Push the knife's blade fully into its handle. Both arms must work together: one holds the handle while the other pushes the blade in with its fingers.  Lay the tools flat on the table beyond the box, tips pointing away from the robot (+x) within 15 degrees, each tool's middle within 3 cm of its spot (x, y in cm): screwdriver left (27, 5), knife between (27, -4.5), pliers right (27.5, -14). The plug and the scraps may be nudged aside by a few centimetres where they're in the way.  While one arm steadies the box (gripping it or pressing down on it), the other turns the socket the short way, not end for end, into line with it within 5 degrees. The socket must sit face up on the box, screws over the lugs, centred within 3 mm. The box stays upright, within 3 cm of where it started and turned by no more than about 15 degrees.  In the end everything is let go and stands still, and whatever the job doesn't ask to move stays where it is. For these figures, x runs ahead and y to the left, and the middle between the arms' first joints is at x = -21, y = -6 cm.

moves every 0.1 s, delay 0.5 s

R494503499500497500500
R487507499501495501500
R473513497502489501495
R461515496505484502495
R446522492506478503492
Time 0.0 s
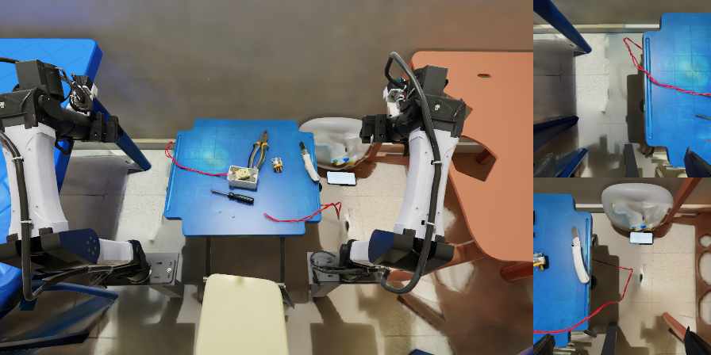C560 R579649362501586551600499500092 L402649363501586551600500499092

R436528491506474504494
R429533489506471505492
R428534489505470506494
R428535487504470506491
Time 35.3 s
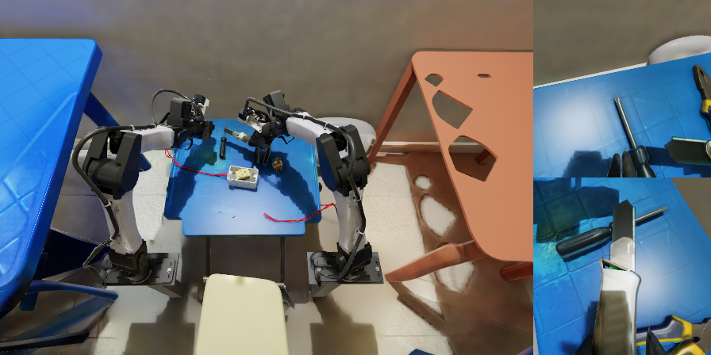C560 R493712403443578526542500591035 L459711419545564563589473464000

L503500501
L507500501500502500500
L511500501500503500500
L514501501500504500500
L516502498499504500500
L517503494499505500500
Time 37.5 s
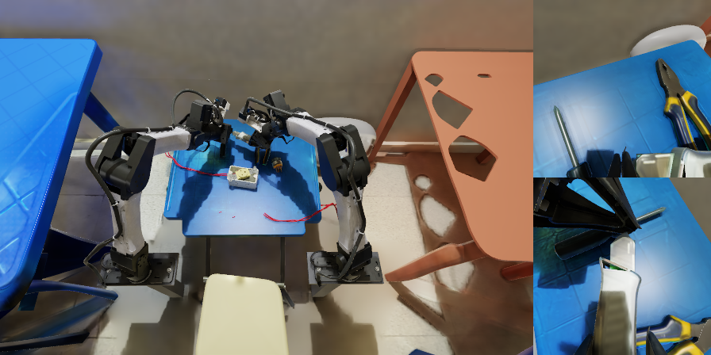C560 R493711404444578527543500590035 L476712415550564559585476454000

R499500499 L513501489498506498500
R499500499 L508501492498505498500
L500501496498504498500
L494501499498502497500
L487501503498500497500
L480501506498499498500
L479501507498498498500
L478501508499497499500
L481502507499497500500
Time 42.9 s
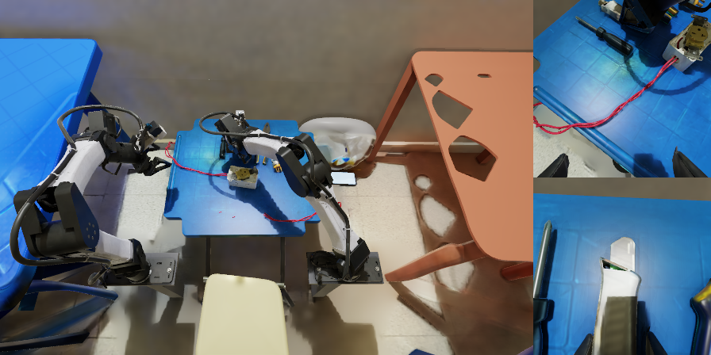C560 R483725410498578563600500504035 L427693373558571539558497418074

R499497500
R499497501
R499497501
R499497501
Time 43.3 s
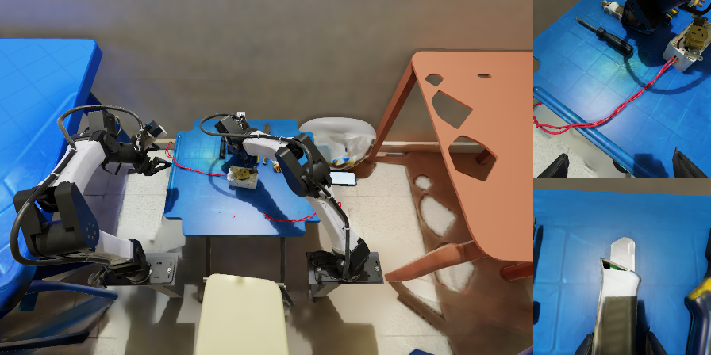C560 R484727410501578563600498501035 L427693373558571539558497418074

R498497501
R498497501
R498497501
R498497501501500501527 L506504500500504499500
R498497501501500501527 L513507500500508497500
R498490502502500502517 L526516501501517492500
R497484503503500503500 L537524502501524488500
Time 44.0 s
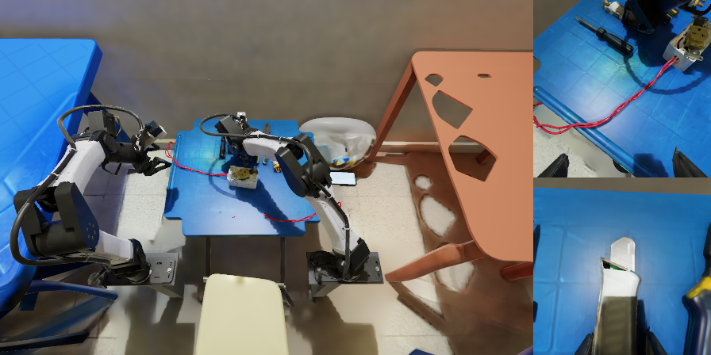C560 R485727410502578562600497501035 L427693373558571539558497418074

R496468504505499505500 L553532502503534483500
R494452506508499507500 L562533502506541479500
R496442503509497509500 L566530504509544476505
R498439500510494509500 L565523508513544474505
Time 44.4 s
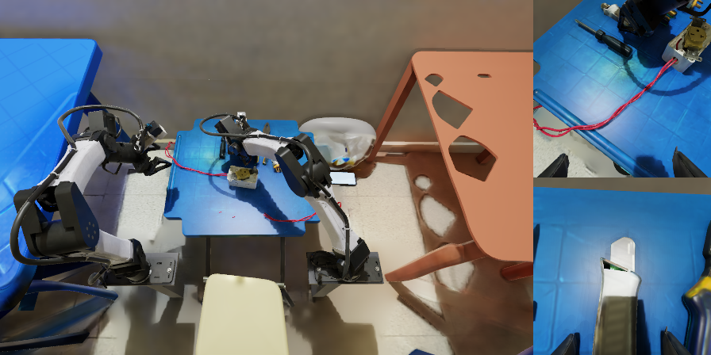C560 R485727410502578562600497501061 L428693373560570538556497417074

R502455492506486506500 L557518508514535477500
R504474487502478501500 L548518508516526481500
R504488480499471498500 L538515505513515488500
R506491477499466497500 L532515502509508492500
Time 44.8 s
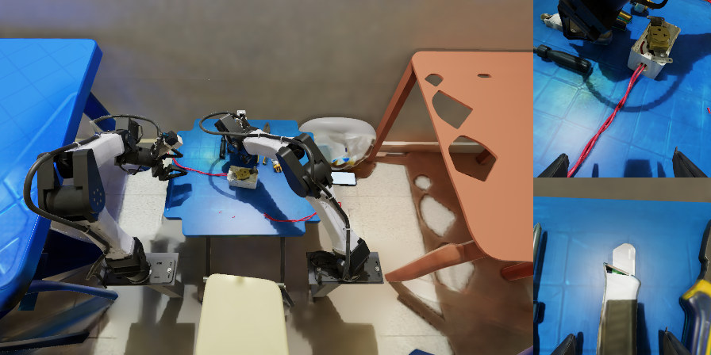C560 R484722411500576565600500501061 L442707373580559513526486404075

R506488471500459498500 L525513499503504496500
R505485466501453498500 L519514492495502498500
R503485463501448498495 L512513491492501499500
R500487461502444499495 L509510492492500499500
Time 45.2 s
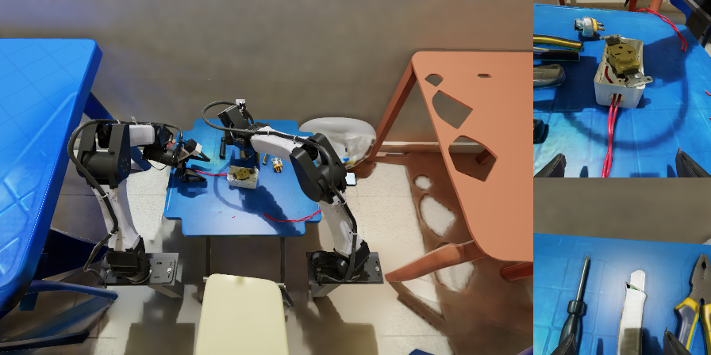C560 R482708410486570570599506514061 L458716374590542486489491401079

R499491458502442500500 L507508493494500499500
R499494454502441500500 L507507493494501499500
R499494452503441502500 L507506493494501499500
R498489454504440504500 L507505494495502499500
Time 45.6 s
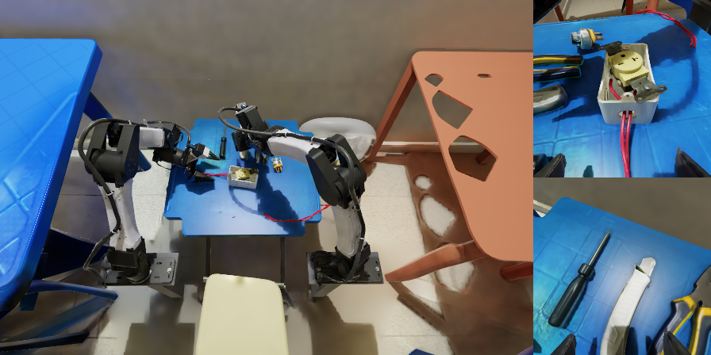C560 R486706403465572560588504547060 L464719376591540487484503401079

R496484461506443508495 L506505495496501500500
R494484469508445511495 L503503498
R495495472507453510500
R496500477506459509500
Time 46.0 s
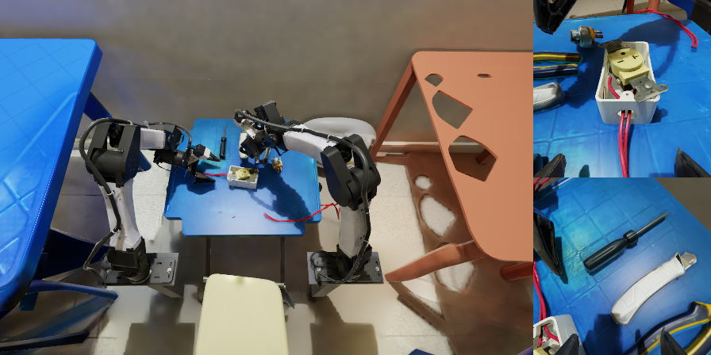C560 R489707392444576532554504584057 L464720375591539487485501401079

R497498485506469509500
R497497492506476510500
R497497495504485509500
R498498498502491508500
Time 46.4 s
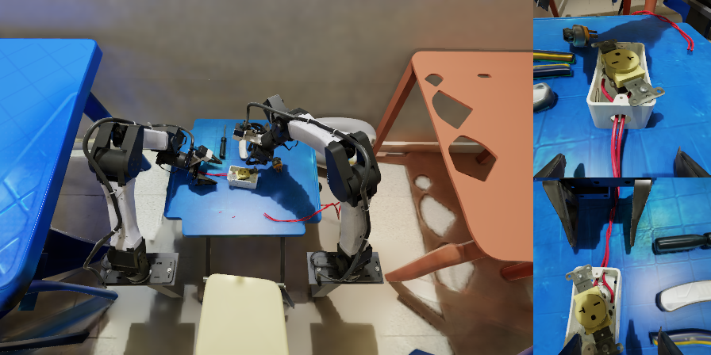C560 R490704379437578497504507600052 L466721374591538484484497401079

R499498499500496506500
R499498499498498506500
R499499499497499505500
R499499499497499505500
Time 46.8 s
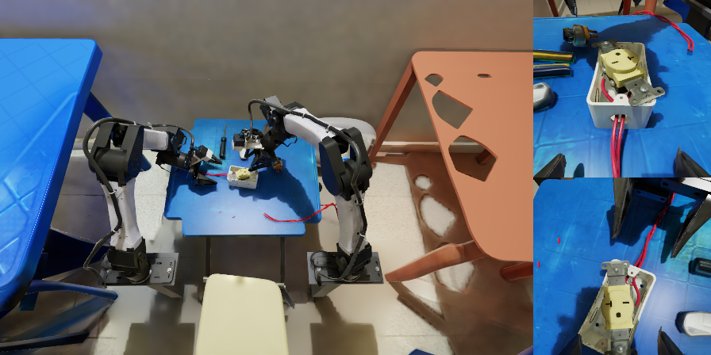C560 R490705374438576481474503596052 L466721374591538484484497401079

R499499499498499504500
R499499499498499503500
hold
hold
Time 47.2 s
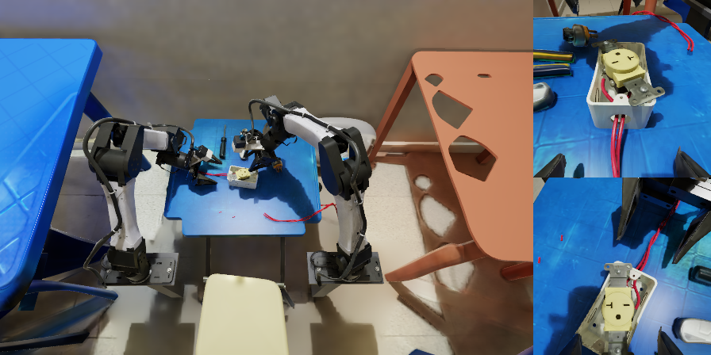C560 R490704374437575480469500595052 L466721374591538484484497401079

hold
hold
hold
L503501500
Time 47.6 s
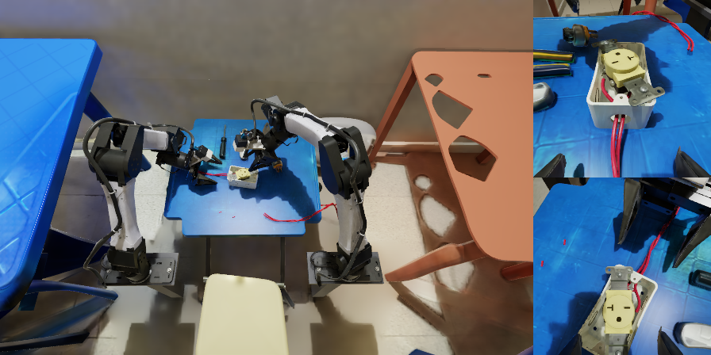C560 R490704373435573478468500595052 L466721374591538484484497401079

L506503499
L512506497
L515509494
L517509490495500501500
L517508489494499501500
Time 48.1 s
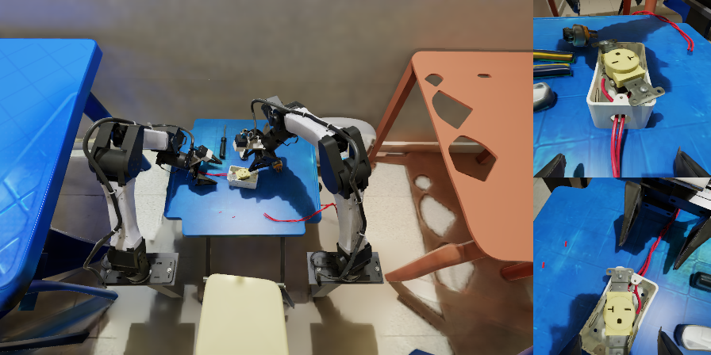C560 R489704373434572477468501595052 L466721374591538484484497401079

L517506490493499501500
L516504490493498501500
L512502492494498501500
L508502491493498502500
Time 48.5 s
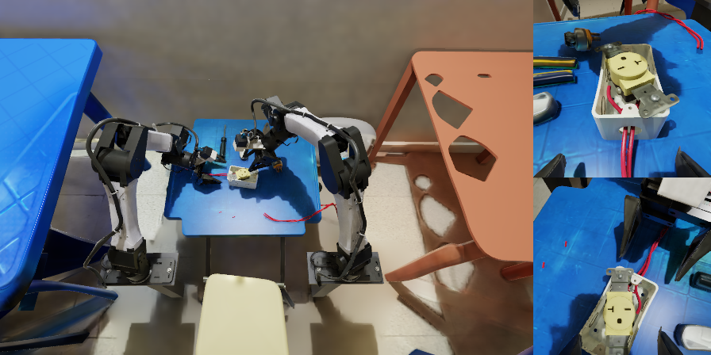C560 R489704373434572477468501595052 L470722375591538485483503401079

L504500494495499502500
L501500496497499502500
L499499497
L499500497
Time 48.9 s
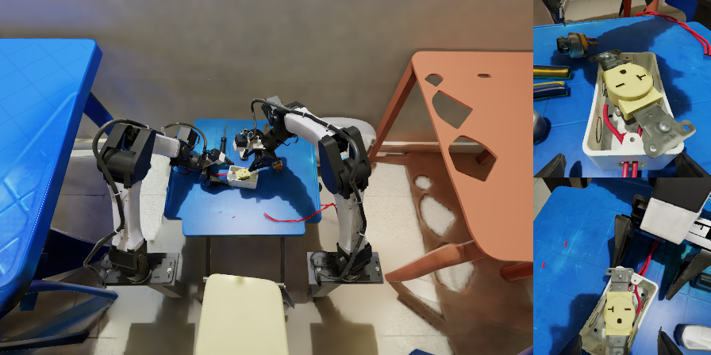C560 R489704373434572477468501595052 L477724374591537485483502402079

L499499497500499501491
L499500497500499501491
L499499498501499501495
L499497500
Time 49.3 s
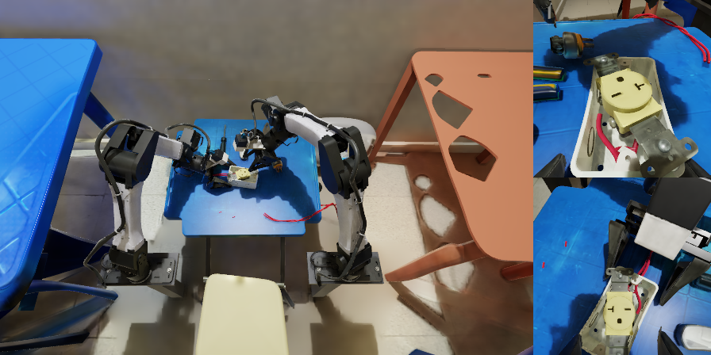C560 R489704373434572477468501595052 L479724373591537483483497401079

L500496501
L500495502
L500496501501500500479
L500498500501500500479
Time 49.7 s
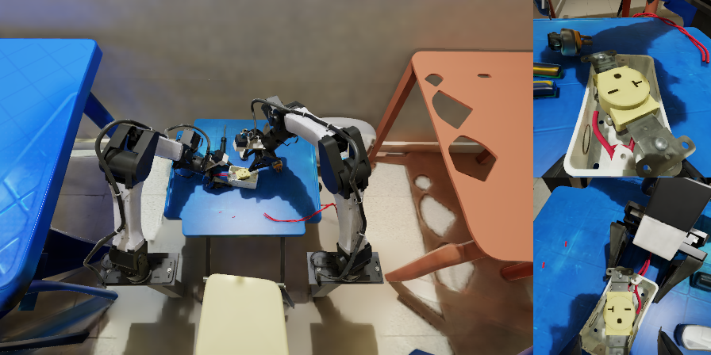C560 R489704373434572477468501595052 L478725372591537483484495401070

L500499500500501500490
L500499500500501500490
L500499501501500500490
L500501502
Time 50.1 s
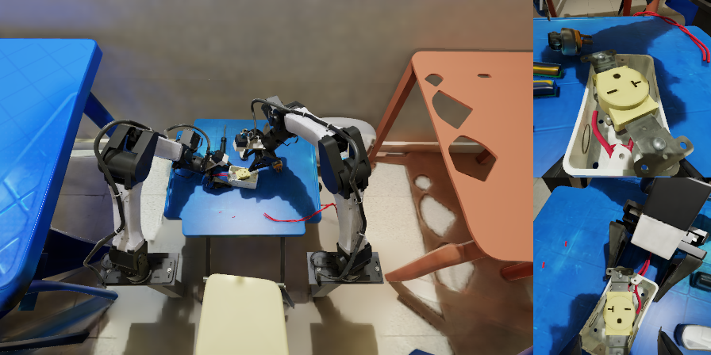C560 R490704373434572477468501595052 L478725372591538484484496401065

L500504501
L500503501
L500503500
L500503500
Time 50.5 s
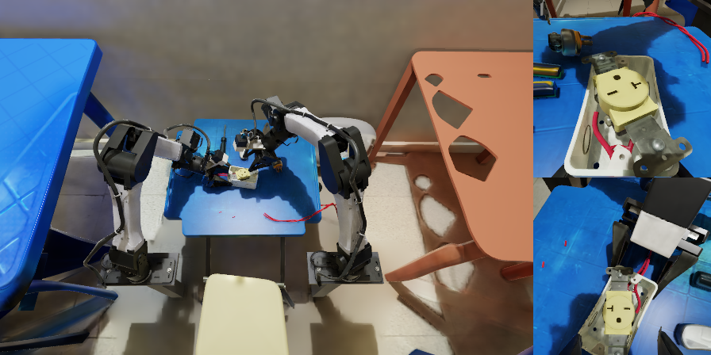C560 R490704373435572477468501595052 L478724372591538484484496401059

L500503500
L500503500
L500503500
L500503500
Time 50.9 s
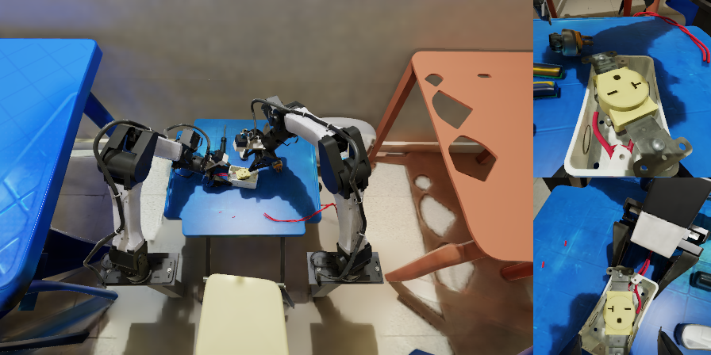C560 R490704373435572477468501595052 L478724372591538484484497401059

L500503499
L500503499
L499503499
L499503499
L499503499
L500503499
R498503498 L499503499
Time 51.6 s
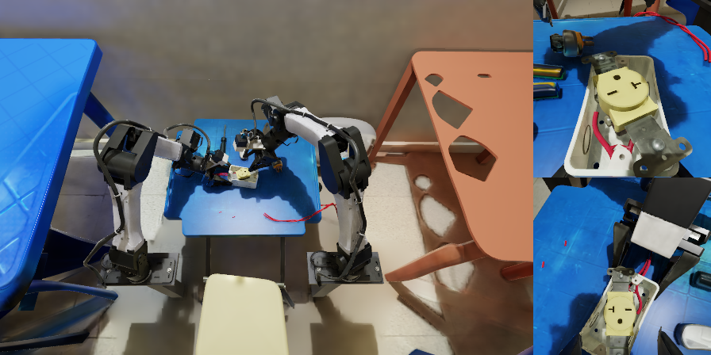C560 R490704373435572477468501595052 L478724372591538485484498401059

R495506497 L499503499
R493511494 L500503499
R492517493498500500500 L500503499
R493522489496500500500 L500503499
R492525485495500500500 L499503499
R492522484495500499500 L500503499
R493519484495499499500 L500502499
R494517486496499499500 L499502499
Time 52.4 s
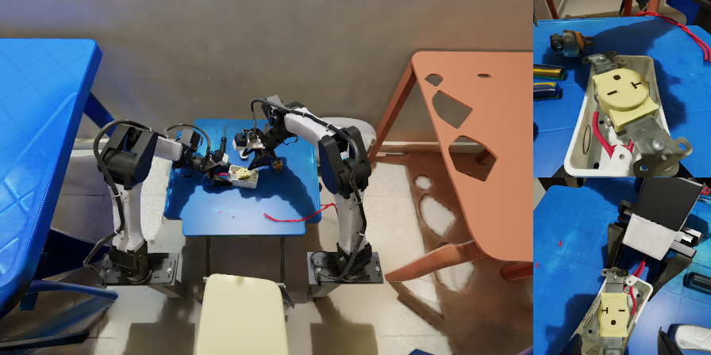C560 R489704375433572480469498595052 L478724372591538485484498401059

R494518487496499500500 L499502499
R495517487496499499500 L500502499
R495516486496499499500 L500502499
R496513487496499499500 L500502499
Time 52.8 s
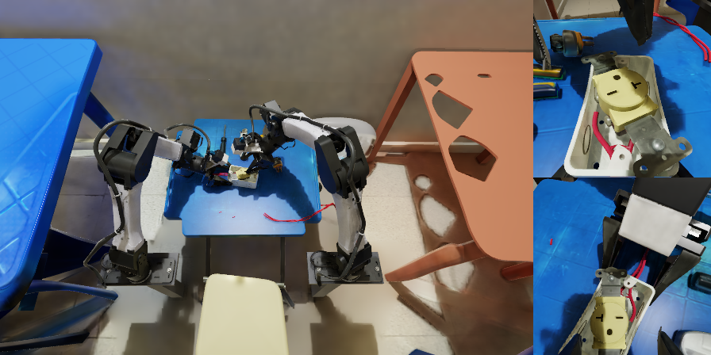C560 R487709375433572480469498595052 L478724372591538485484498401059

R497510487496499499500 L500502499
R497509488496499499500 L499502499
R498508488497499500500 L499502499
R497508488497499500500 L499502499
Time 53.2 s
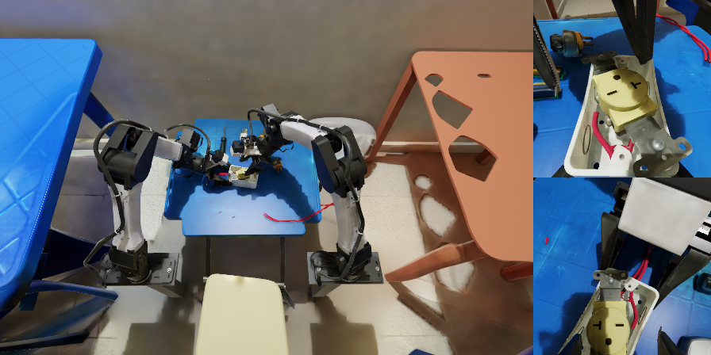C560 R486712374433571480469498595052 L478724372591538485484498401059

R498508488497499500500 L499502499
R497504490 L499502499
R498501494 L499502499
R499499497
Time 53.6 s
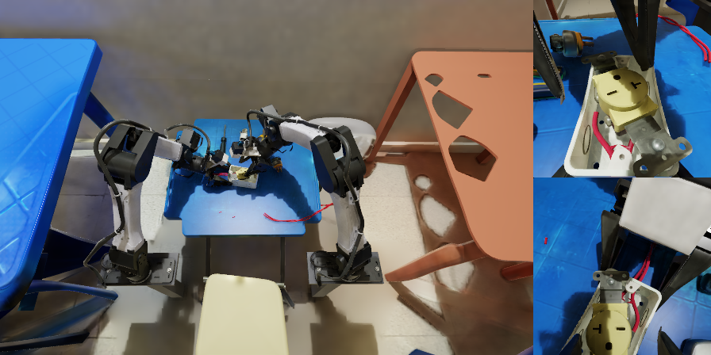C560 R486713374433571480469499595052 L478724372591538485484498401059

R499498499
R499497500
R499498500
R499498500
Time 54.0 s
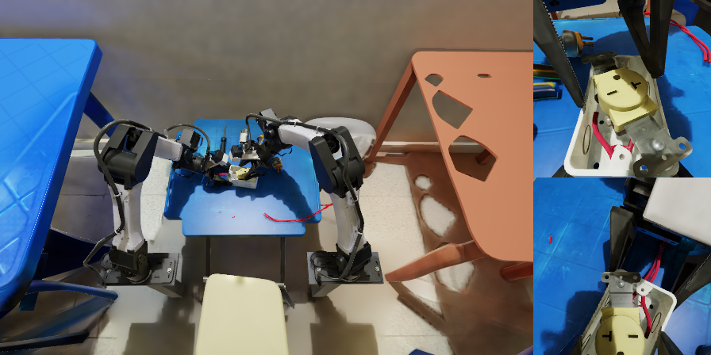C560 R485716371434572478469501595052 L478724372591538485484498401059

hold
hold
hold
R500499500500500500490
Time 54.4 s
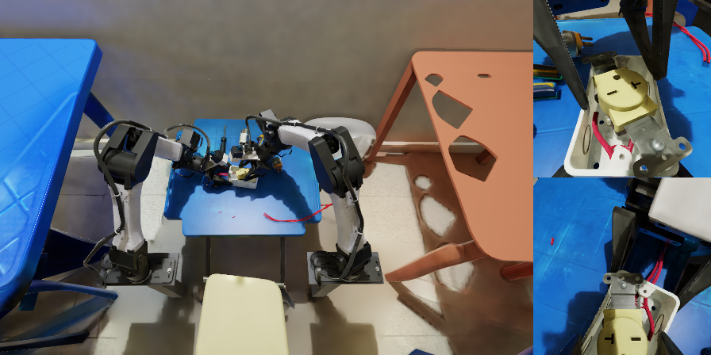C560 R485716371434571477469502595052 L478724372591538484484497401059

R500499500500500500490
R500499500500500500495
hold
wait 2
R500499500500500500484
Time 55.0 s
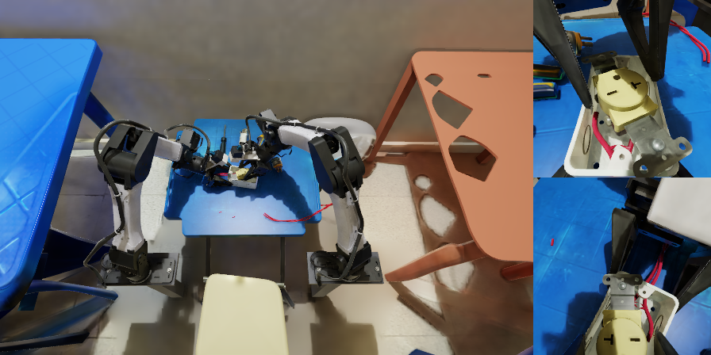C560 R485716371433571477469501595045 L478724372591538484484497401059

R500499500500500500484
R500499500500500500491
R500499500500500500492
R500499500500500500492
R500497500
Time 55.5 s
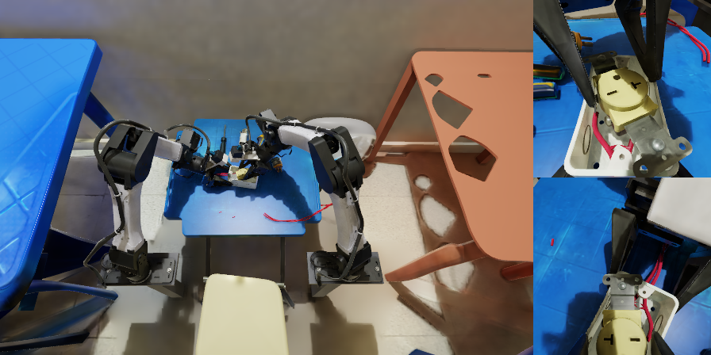C560 R485716371433571477469501595039 L478724372591538484484497401059

R500494500
R500492501501502500490
R499490502501503500490
R500490501501506500490
R500490502502508500490
R500491502502511500490
R501493503502514499490
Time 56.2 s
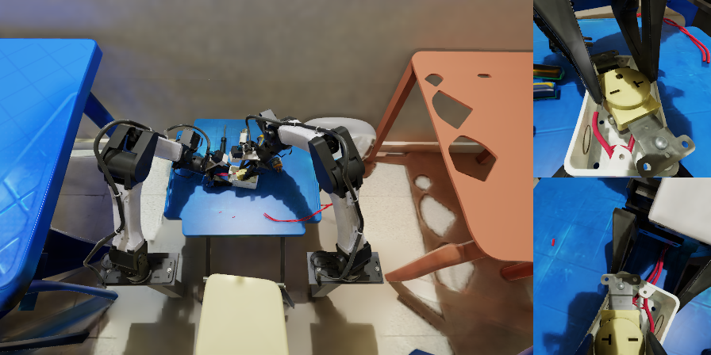C560 R485716371434571477469502595035 L478724372591538484484497401059

R502494502501516498490
R502494503500517498490
R502495504500518498490
R503496504499519498490
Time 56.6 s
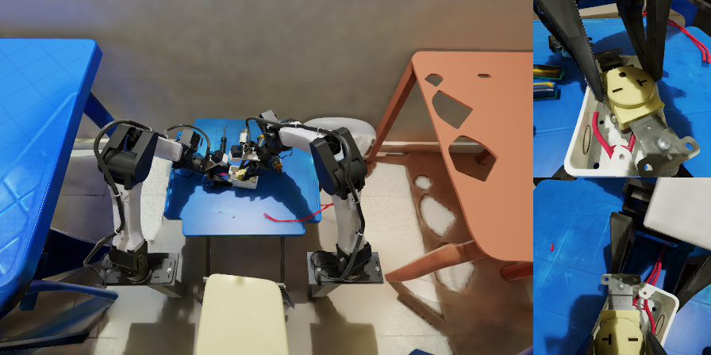C560 R485715370432570480474502596035 L478724372591538484484497401059

R503496504499518497490
R503496505500517497490
R503495506501516498490
R504495507501514498490
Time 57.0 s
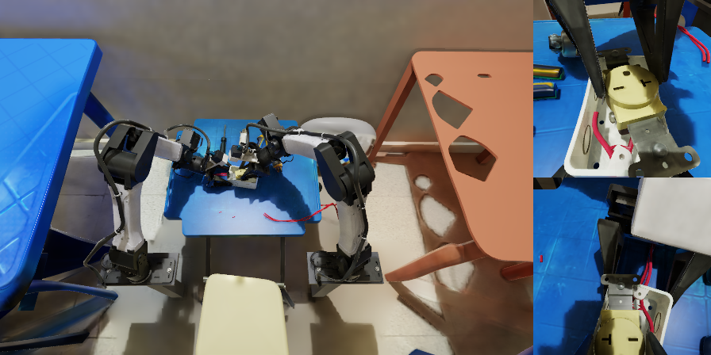C560 R484714370429570490487501599035 L478724372591538484484497401059

R504495507501511498490
R503495507502509498490
R502494507503506499490
R502494506504504499490
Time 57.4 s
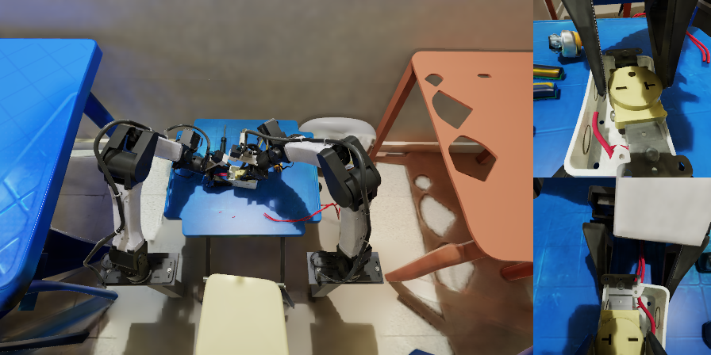C560 R484715370429571500502502600035 L478724372591538484484497401059

R501493507504503500490
R501493506504503500490
R501494505504502500490
R501497503
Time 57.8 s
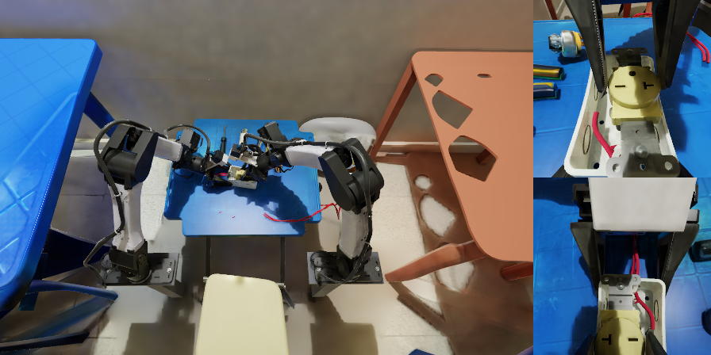C560 R485715370430572505511505599035 L478724372591538484484497401059

hold
hold
hold
hold
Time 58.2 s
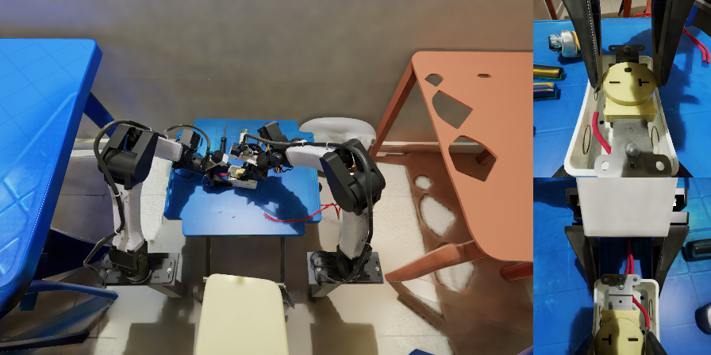C560 R485714371431571508514502599035 L478724372591538484484497401059

hold
hold
R500499500
R499500500
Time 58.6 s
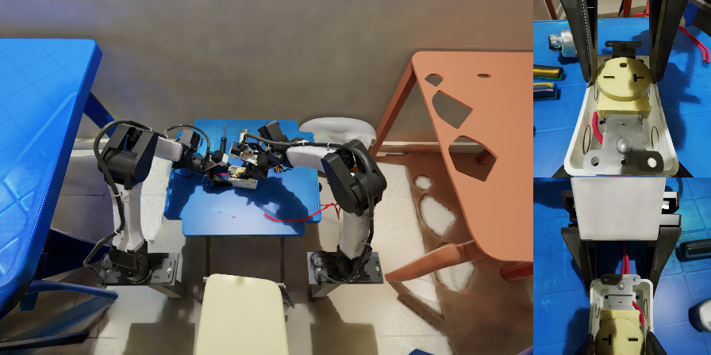C560 R485713371431572510515501599035 L478724372591538484484497401059

R499500500
R499503500
R500505500
R500507500
R501509499
R500509499
R501509499
R501508499
R501509498
R501509499
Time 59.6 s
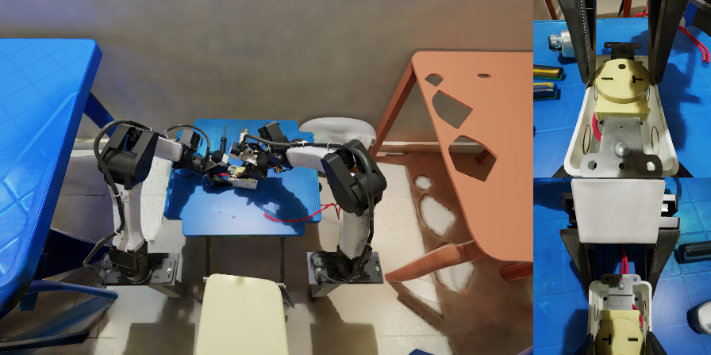C560 R485713372430571511515500599035 L478724372591538484484497401059

R501508499
R501508499
R501508499
R501507499
R500504499
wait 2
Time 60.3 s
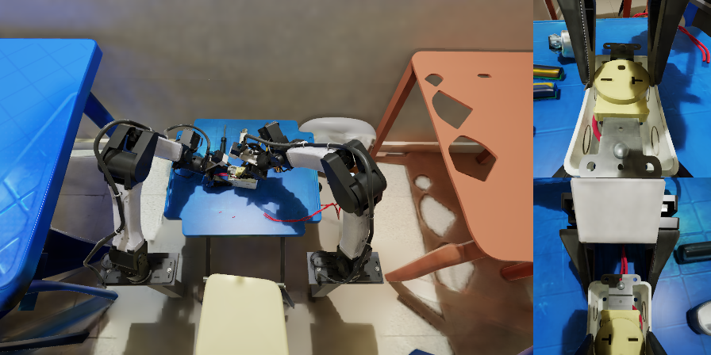C560 R485714372430571511515499599035 L478724372591538484484497401059

hold
R500500500499500500514
R500500500499500500510
R500500500500500500506
